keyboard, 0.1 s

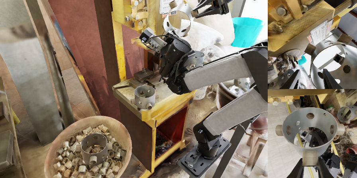R 226 146 657, -88 47 -7, 47 88 -6, 25. L 127 227 654, 15 -30 94, 46 -82 -33, 43. Camera 568, -3 59 80, 100 5 0

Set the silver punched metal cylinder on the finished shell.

R> x25 L> d1 w2
